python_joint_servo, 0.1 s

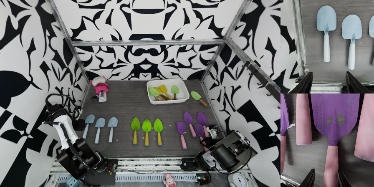R joints -61 75 31 -59 -25 -59, 123 -379 30, 29 37 -88, -4 -92 -40, 39. L joints 42 73 62 -66 8 43, 202 454 150, 24 3 -97, -3 -100 -4, 60. Camera -118 63 895, 62 -1 -78, -1 -100 0
right.servo_j([-1.070, 1.309, 0.546, -1.023, -0.444, -1.029])
right.gripper.move(0.039)
left.servo_j([0.729, 1.281, 1.089, -1.156, 0.145, 0.757])
left.gripper.move(0.060)

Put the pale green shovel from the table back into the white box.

right.servo_j([-1.130, 1.212, 0.717, -1.273, -0.386, -1.100])
right.gripper.move(0.040)
